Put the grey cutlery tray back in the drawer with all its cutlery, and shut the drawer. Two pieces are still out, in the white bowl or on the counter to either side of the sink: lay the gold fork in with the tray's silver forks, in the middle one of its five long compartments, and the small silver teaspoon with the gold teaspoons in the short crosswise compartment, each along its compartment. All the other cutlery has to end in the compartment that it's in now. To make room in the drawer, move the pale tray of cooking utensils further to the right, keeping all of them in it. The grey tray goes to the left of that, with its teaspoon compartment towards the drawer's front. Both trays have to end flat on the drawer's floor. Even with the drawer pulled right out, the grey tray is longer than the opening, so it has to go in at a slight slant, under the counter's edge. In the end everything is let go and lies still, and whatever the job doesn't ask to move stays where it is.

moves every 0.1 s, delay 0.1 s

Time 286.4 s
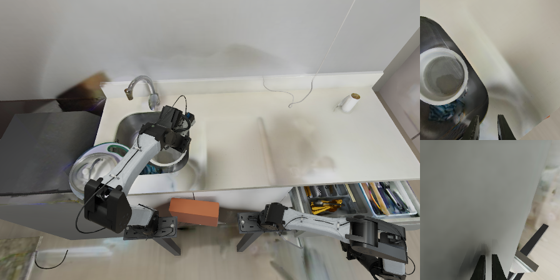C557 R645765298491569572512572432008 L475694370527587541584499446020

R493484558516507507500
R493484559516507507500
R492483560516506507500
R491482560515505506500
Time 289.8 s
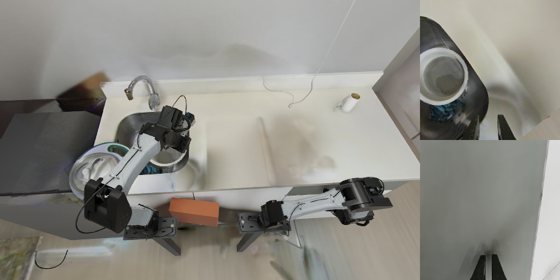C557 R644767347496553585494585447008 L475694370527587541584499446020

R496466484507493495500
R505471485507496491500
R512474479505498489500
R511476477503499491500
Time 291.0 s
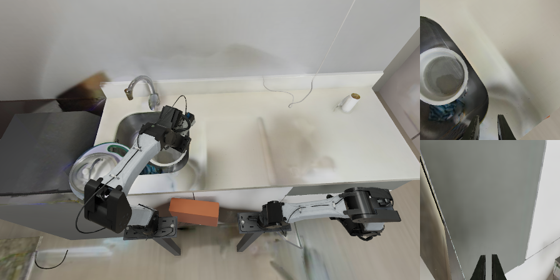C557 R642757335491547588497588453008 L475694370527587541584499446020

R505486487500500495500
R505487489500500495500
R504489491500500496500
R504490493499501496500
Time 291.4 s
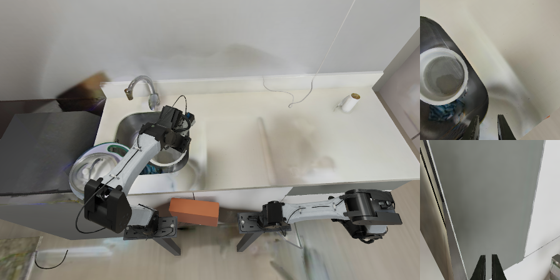C557 R642756333491546588499589454008 L475694370527587541584499446020

R503491494499501497500
R502491494
R501491494
R502491494
R502491494
R502491494
R502491494
R502491494
R501492495
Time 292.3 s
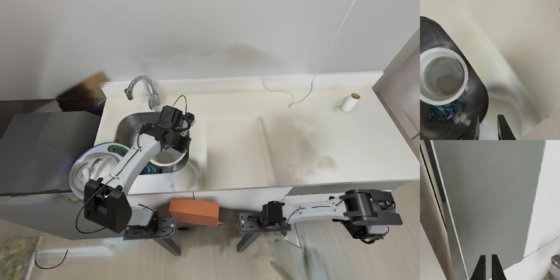C557 R643755333492546588500589453008 L475694370527587541584499446020

R500494495
R499494496
R500494496
R500494496
R500494496
R500495496
R500494496
R499495496
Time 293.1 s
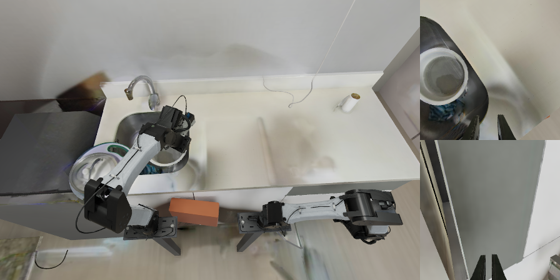C557 R644754332492547588500588453008 L475694370527587541584499446020

R498497497
R498498497
R497497497
R497497497
R497498497
R497498498
R497497498
R497497498
R497497498
R497497498
R497497498
R497498498
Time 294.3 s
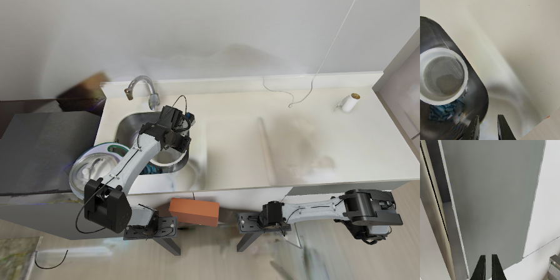C557 R644753332493547588501588453008 L475694370527587541584499446020

R498500498
R498501499
hold
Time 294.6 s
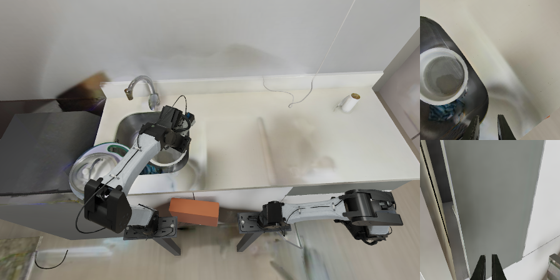C557 R643753332493547588501588453008 L475694370527587541584499446020

done
